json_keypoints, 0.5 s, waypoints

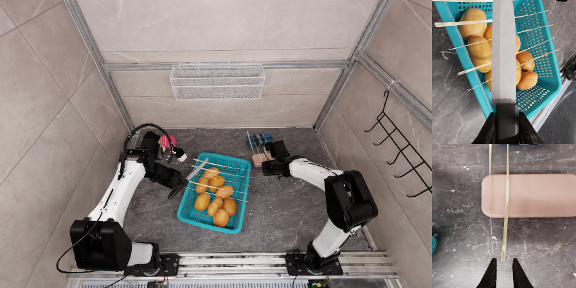R 397 -193 77, 50 9 -86, 17 -99 -1, 18. L 250 193 205, 11 -59 -80, -52 -72 46, 24. Camera -133 54 883, 65 1 -76, 0 -100 -1
{"right": {"points": [337.6, -204.3, 180.1, 394.2, -174.6, 76.7, 400.6, -212.2, 76.5]}, "left": {"points": [236.6, 263.9, 300.6, 238.4, 177.1, 215.0, 261.2, 208.3, 195.0]}}

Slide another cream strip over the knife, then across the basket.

{"right": {"points": [345.0, -198.0, 133.4, 409.7, -173.9, 33.5, 413.3, -211.4, 33.8]}, "left": {"points": [236.8, 263.9, 300.7, 244.8, 185.4, 209.8, 255.2, 199.7, 200.5]}}
